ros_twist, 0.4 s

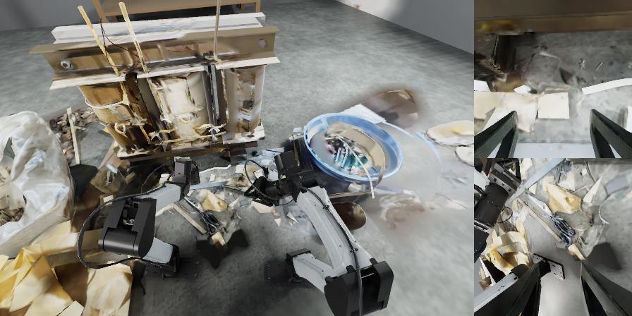R 205 -60 208, 16 68 -71, -9 -71 -70, 40. L 379 233 74, 73 17 -66, 22 -97 -1, 67. Camera -126 -25 829, 63 3 -78, 4 -100 -1

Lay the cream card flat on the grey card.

right_twist: {linear: {x: 0.000, y: 0.000, z: 0.000}, angular: {x: 0.00, y: 0.00, z: 0.00}}
right_gripper: {position: 0.040}
left_twist: {linear: {x: 0.043, y: 0.003, z: -0.067}, angular: {x: -0.01, y: -0.02, z: -0.01}}
left_gripper: {position: 0.068}
